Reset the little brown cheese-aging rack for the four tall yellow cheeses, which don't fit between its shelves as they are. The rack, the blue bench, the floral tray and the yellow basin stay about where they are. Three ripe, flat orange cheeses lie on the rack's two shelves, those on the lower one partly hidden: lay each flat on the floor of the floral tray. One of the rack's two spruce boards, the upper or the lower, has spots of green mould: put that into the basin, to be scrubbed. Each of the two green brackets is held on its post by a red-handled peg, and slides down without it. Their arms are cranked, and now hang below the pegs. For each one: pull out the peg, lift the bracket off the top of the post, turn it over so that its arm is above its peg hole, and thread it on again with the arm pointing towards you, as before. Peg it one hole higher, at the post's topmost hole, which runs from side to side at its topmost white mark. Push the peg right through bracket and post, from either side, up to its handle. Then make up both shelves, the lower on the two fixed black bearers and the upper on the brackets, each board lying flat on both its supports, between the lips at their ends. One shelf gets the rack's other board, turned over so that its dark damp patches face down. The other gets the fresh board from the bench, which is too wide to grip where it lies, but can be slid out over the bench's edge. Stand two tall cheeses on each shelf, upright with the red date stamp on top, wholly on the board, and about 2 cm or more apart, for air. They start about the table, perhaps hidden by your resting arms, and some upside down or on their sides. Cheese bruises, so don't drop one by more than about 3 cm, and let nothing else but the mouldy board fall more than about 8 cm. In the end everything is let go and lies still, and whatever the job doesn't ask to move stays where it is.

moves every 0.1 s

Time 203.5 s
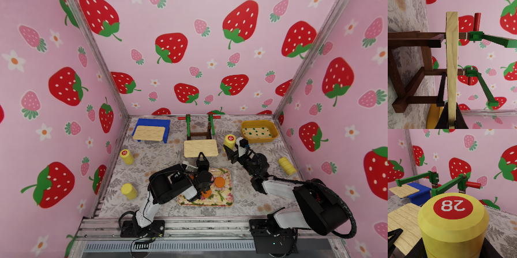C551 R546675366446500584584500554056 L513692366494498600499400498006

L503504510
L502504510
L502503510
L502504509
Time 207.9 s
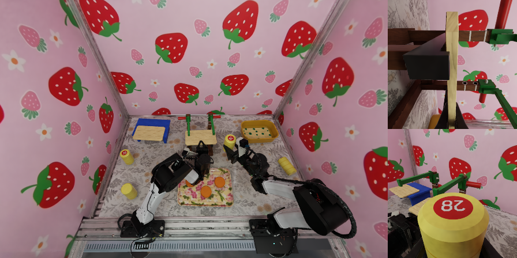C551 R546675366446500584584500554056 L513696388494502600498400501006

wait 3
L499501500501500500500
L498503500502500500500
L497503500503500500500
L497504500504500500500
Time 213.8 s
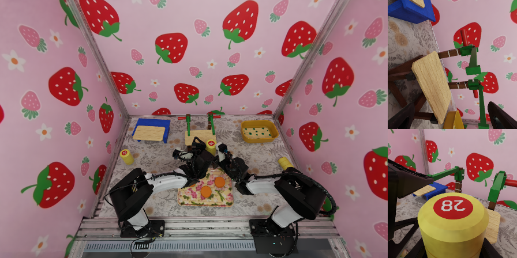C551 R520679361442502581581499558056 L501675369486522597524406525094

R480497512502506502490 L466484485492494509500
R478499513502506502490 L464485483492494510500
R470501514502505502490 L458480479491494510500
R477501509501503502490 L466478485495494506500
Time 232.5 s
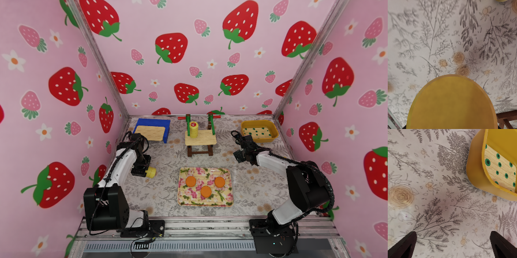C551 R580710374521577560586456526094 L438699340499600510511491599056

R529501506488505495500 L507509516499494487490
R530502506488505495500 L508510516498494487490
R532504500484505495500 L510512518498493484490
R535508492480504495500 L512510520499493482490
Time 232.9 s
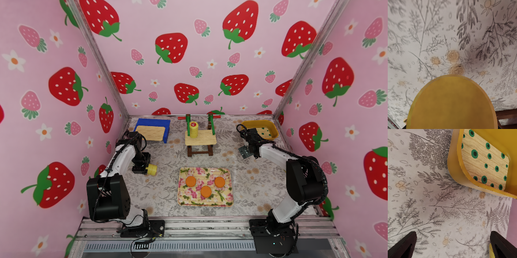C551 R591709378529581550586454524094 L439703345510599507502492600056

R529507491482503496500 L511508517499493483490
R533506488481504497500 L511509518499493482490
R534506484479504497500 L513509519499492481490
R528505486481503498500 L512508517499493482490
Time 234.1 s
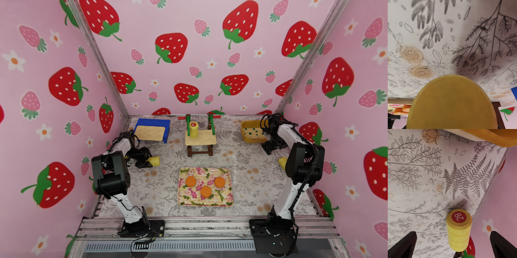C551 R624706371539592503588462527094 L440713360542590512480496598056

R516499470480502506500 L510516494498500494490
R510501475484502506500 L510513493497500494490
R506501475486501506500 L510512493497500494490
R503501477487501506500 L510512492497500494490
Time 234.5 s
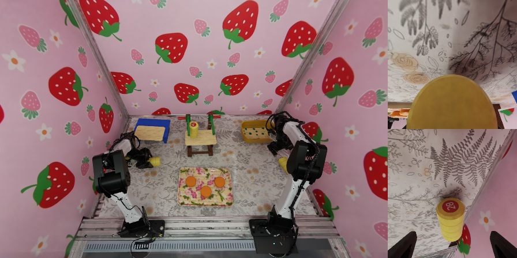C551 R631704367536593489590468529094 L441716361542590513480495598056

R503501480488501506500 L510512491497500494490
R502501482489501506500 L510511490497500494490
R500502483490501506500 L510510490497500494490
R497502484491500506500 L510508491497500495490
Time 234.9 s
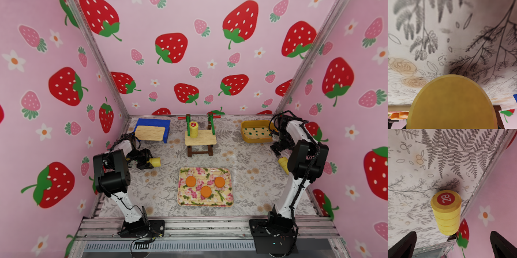C551 R634703364535592484591471529094 L441718361543589514480495598056

R497502485492500506500 L509507491497500495490
R498502485492501506500 L509507491496500495490
R499502485492501506500 L509507490496500494490
R497503487493501505500 L510506490496500494490
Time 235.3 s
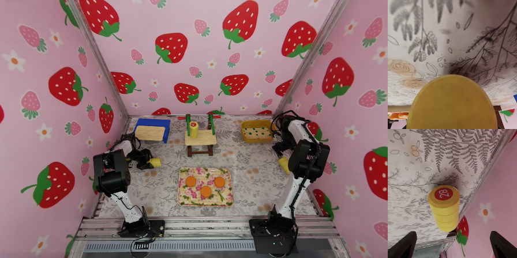C551 R636702362533592480592473529094 L441719361544589513479496598056

R495503489493500505500 L509505491496500495490
R493503490494500504500 L506502494498500497540
R493504491495500504500 L504500497499500498540
R493504491495500504500 L502500497499500499526
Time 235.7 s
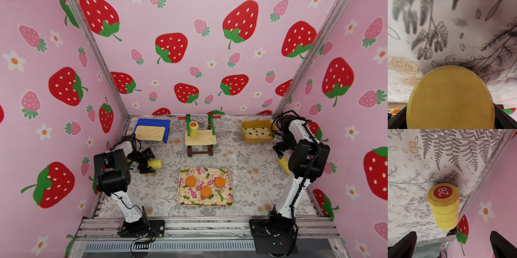C551 R636702362532592478592474529094 L443719360548587512479498598094

R493504491495500504500 L500502496
R493504492496500504500 L499502496
R495503494497500503500 L498502497
R496502496 L498501498
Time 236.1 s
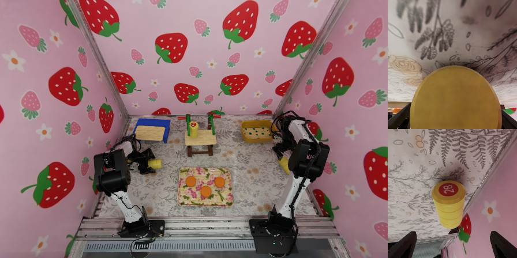C551 R635702360530592476593478529094 L444719359548587512479499598094

R498502498 L498501499
R499502499 L498501499
L498501499
hold
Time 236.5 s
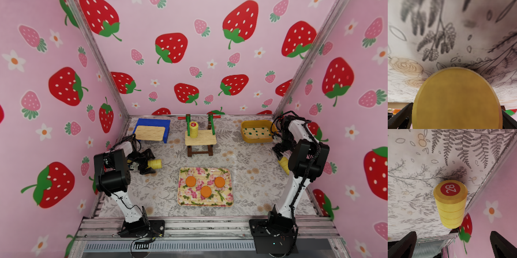C551 R635702360529592475593479530094 L443720359548587511479499598094

hold
hold
hold
hold
R502507495 L494489500
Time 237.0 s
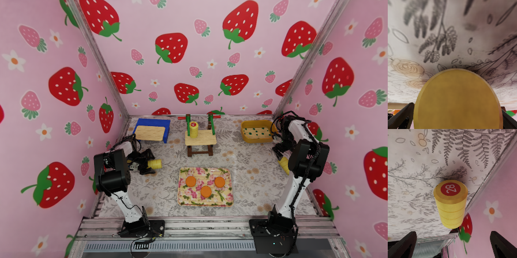C551 R634703359529592475593479530094 L443720359547588511479499598094

R503513492 L489479499
R505518491501499499500 L482467498
R509516494504499498500 L478456500503501501500
R512514499506499498500 L486461495502507507500
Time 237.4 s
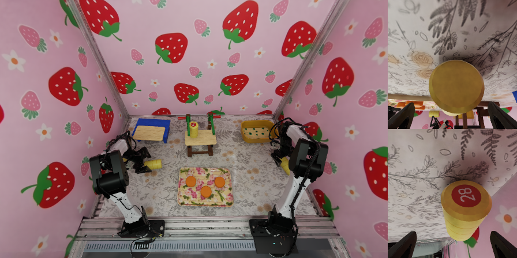C551 R634712353527591468593484532094 L438712358547588511477500597094

R514512502508499497500 L496470487500511512500
R515511505509499496500 L505482480499515516500
R515512504508499496500 L508488479498517519500
R514507506508499496500 L506491482499517521500
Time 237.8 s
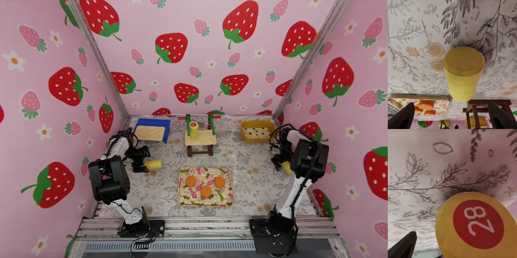C551 R636720351526591469593484532094 L440706353534594505490498600094

R513503508508500496500 L503494485499517522500
R511497509507500496500 L500493495500516523500
R508494508506500496500 L498492505501515523500
R507492507505500496500 L496491512502512519500
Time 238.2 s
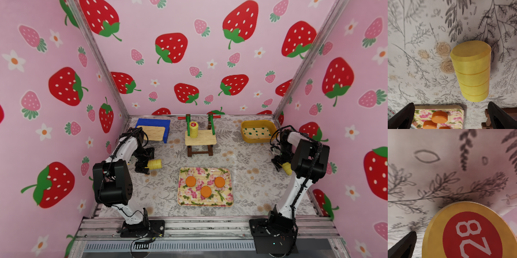C551 R638722351527592472593483531094 L443705351515599500508499600094

R506492505504500497500 L494490518504509515500
R506491505504500497500 L494493518503506511500
R506492505504500497500 L495497515501505509500
R506492505504500497500 L497499512500504507500
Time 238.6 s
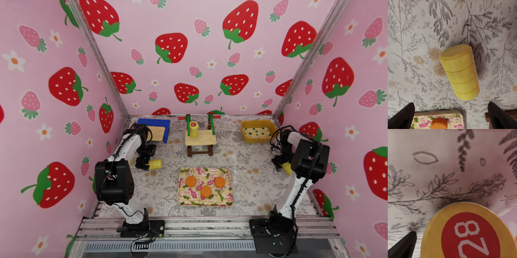C551 R638722352527592473593482532094 L442703355505600502513498599094

R505492504504500497500 L499498512501504506500
R503493503503500498500 L499497513501504505500
R501495501 L499497514502504505500
L499498512502525504500
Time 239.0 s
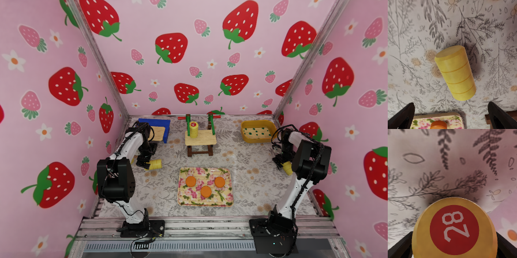C551 R640720353530592476593478531094 L442702357502600502518498598094

L499499509501547503500
L499499508501566503500
L499499508502575502500
L499499508502580502500
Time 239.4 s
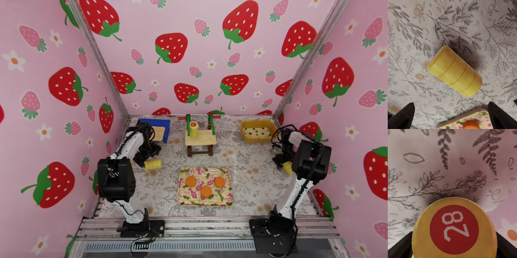C551 R640720353530592476593478531094 L443702356502600501567498574094

L499499508502582502500
L499499508502584502500
L499499508502584502500
L500499508501585501500
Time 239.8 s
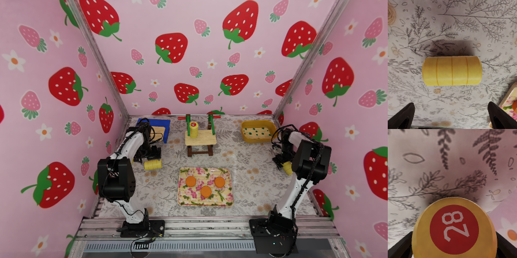C551 R640720353530592476593478531094 L443702355503600500600497507094

L500499508501585501500
L500499509502585501500
L501499510502585500500
L501499510502584500500
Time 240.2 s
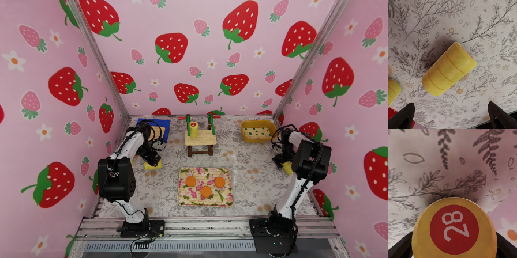C551 R640720353530592476593478531094 L442702354502600497581497441094

L501499510502584500500
L501499510502562500500
L502499510502540499500
L502499510502521499500
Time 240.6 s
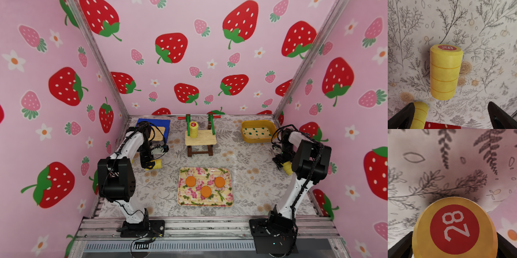C551 R640720353530592476593478531094 L441702353500600496531496405094

L502499510502512499500
L502499510502507499500
L502499510502505499500
L502499508502503499500
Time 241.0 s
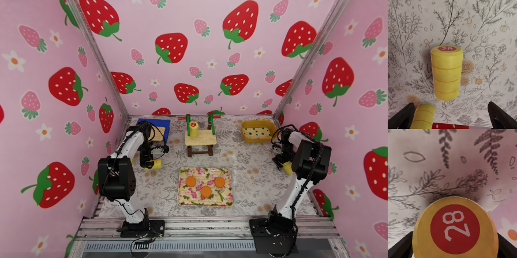C551 R639720353529592476593479531094 L441702354500600496521497402094

L502500506
L502500504
L502500503
L502500502
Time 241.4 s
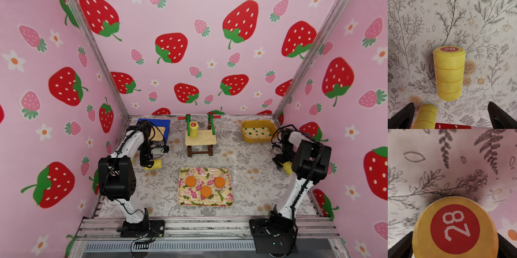C551 R639720353529592475593479531094 L441702355500600497520497402094

L502500501
hold
hold
hold
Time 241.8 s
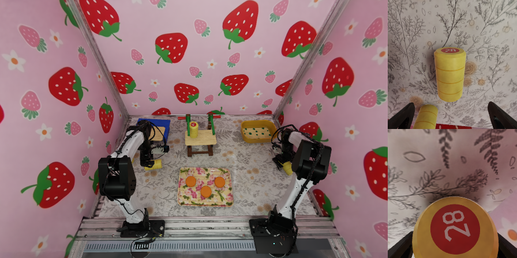C551 R639720353529592475593479531094 L442702356501600498520498402094

hold
hold
R500500500500500500460 L500508500
R500500500500500500460 L500516501
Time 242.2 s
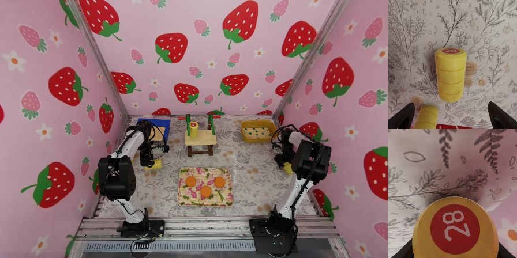C551 R640720353530592475593479531065 L442702356501600499520499402094

R500500500500500500472 L500525500
R499500500500500500491 L500532498
R499500500500500500492 L500534498
R499500500500500500492 L500532500500500500500
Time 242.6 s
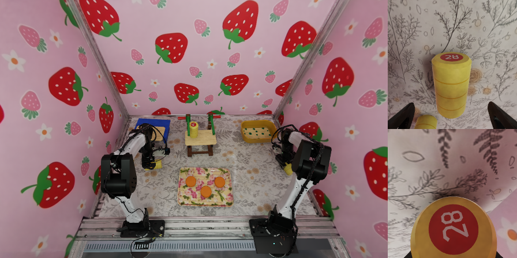C551 R640720353530592475593478531056 L442710356501600498520497402094

L500531501
L500531501
R499490500 L500527500500501500500
R500479500 L500523499
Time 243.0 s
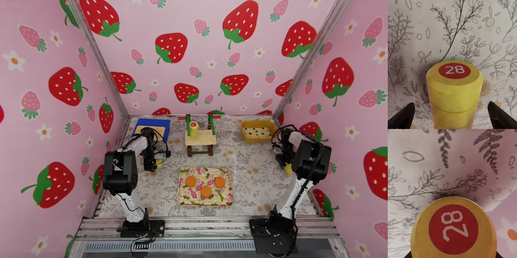C551 R639720352529592475593479531056 L442718357501600498520498402094

R495471507504500501490 L500514499
R492462516508500500490 L500509498
R488460531516500499490 L500506496
R482461541522499499490 L500506494
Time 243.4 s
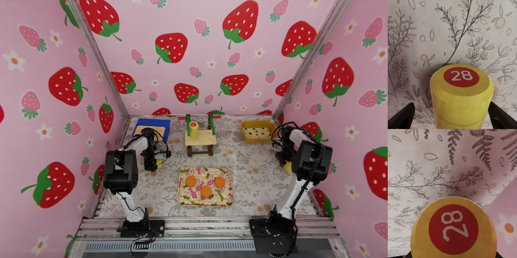C551 R636714355527594479593480531056 L442720359501600500520500402094

R482468539521500499490 L500506493
R480470541523500500490 L500506492
R480470545525500501490 L500505493
R482470544525500501490 L500503495
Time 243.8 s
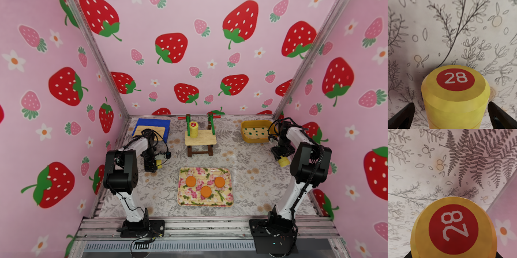C551 R629710363524597493593479529056 L442721357501600498520498402094

R479466546526500502490 L500501498
R477464546527500502490
R478464545526500502490
R476460546527499503490
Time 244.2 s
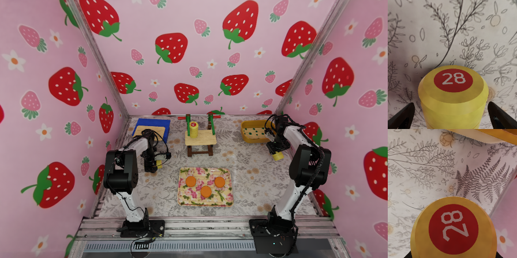C551 R622706370521598507594478528056 L442721357501600498519498402094

R474458545527499504490
R475458544527499505490
R472454544528498506490
R471451544529498506490
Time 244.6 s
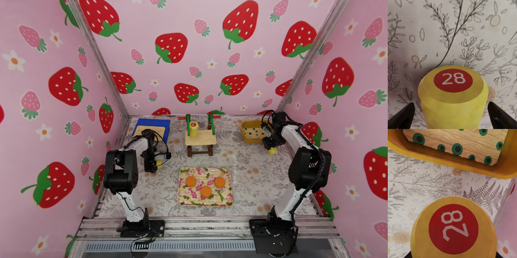C551 R613700378515596524594479526056 L442721357501600498519498402094

R470450544529498506490
R468448542529497507490
R467446541529497508490
R468445539528497509490
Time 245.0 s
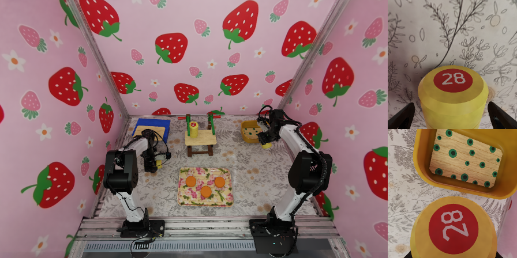C551 R604693384507592538594481527056 L442721357501600498519498402094

R466442537528496509490
R465440536529495510490
R463436536530495510490
R462433534530494511490
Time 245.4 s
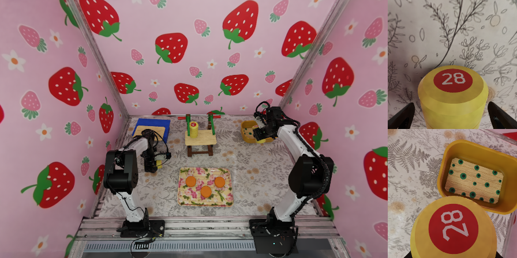C551 R594685389498586550595485529056 L442721357501600498519498402094

R462431531530494512490
R461430529530494512490
R472439526526496510490
R482448524523497507490
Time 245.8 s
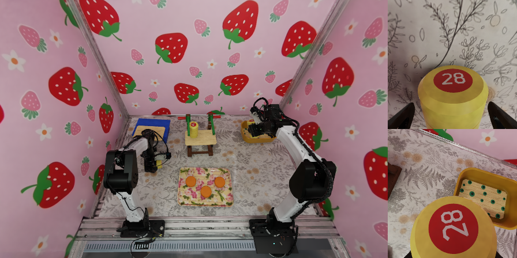C551 R585677391489580559594489532056 L442721357501600498519498402094

R480445522523497508490
R473439521525495509490
R464429519528493511490
R469433519526494510490
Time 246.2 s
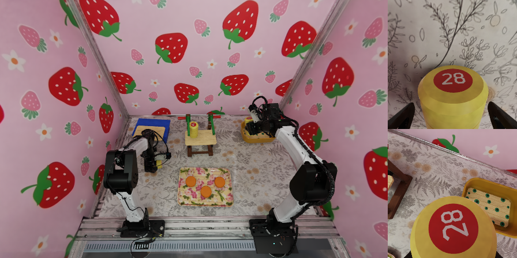C551 R579672392482574564593492535056 L442721357501600498519498402094

R479440518524496508490
R479440516524496509490
R473434514525494511490
R463424512528492513490
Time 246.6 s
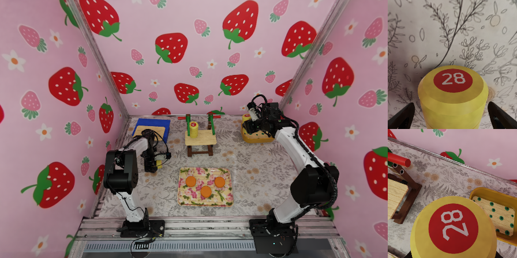C551 R574667393476569568592495538056 L442721357501600498519498402094

R469428512526493511490
R478435513524495509490
R478434511524494510490
R473428508526493512490
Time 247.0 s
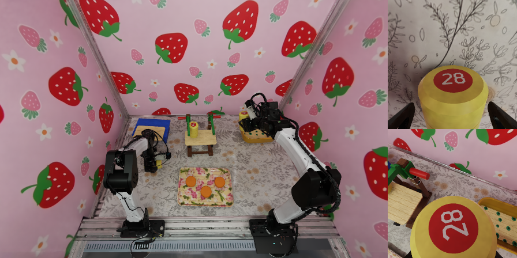C551 R569662392469564570591497542056 L442721357501600498519498402094

R475429508526494511490
R472425506527493511490
R478430506525494510490
R478433505524494510490
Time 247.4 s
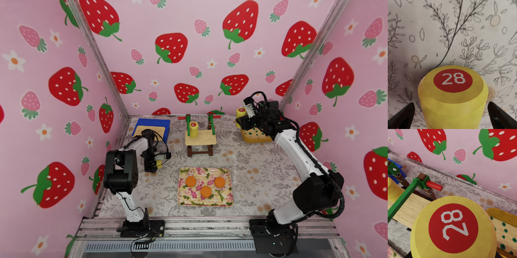C551 R562654391462556573588499547056 L442721357501600498519498402094

R479434504523494510490
R479434503523494510490
R481434503523495510490
R483434503523495510490
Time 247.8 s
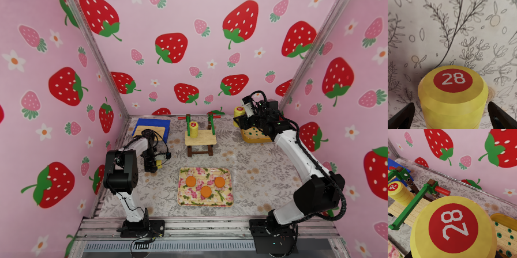C551 R559651390457553573587501550056 L442721357501600498519498402094

R486437504523496509490
R487439504522496509490
R487440504522496508490
R486440503521496508490
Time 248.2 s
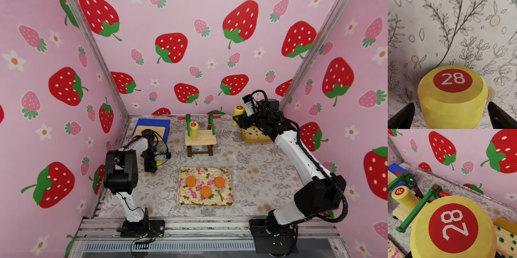C551 R557648390454549574586502551056 L442721357501600498519498402094

R485440502521496508490
R487441502521496508490
R490441503521497507490
R492442504521498507490
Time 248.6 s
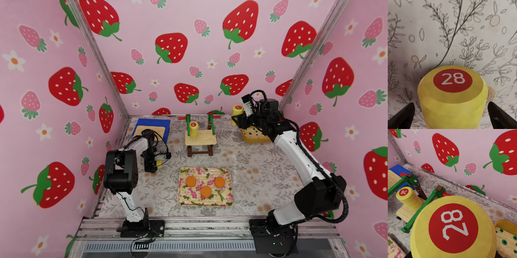C551 R555647389453548574585503553056 L442721357501600498519498402094

R493443504521498507490
R493444505521498507490
R493445505520498507490
R493449505519498506490
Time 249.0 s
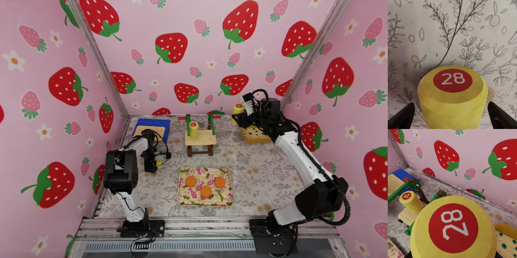C551 R555643389451544576585502553056 L442721357501600498519498402094

R494457506516499505490
R496467507513499504490
R498474508511500502490
R500481507508500501490
